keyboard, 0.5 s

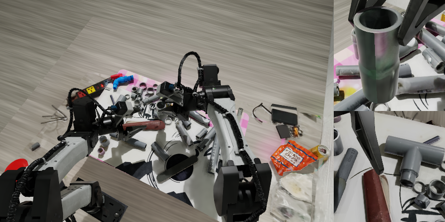R -14 641 352, -85 51 15, 14 -6 99, 37. L -93 669 317, 91 26 33, 34 1 -94, 65. Camera 813, 0 89 46, 100 0 0

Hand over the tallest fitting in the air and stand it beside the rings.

R> d1 r1 x37
